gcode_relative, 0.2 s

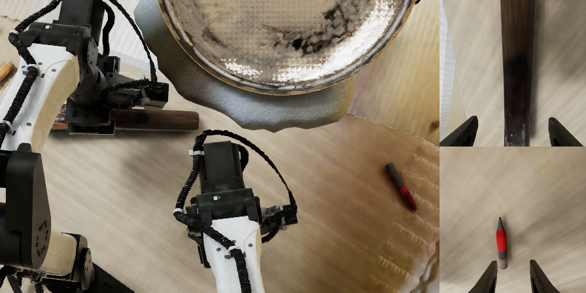R 173 14 39, -4 10 -99, -69 -73 -4, 36. L 241 266 62, 5 -8 -100, -85 -52 -1, 73. Camera 76 -63 1058, 21 14 -97, 56 -83 0

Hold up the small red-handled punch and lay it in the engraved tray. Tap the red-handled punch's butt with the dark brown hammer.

T1 G91 G1 X1.4 Y3.9 Z-3.8 A-0.7 B0.3 C0.2 S35.9
T2 G91 G1 X0.0 Y0.0 Z0.0 A0.0 B0.0 C0.0 S72.3
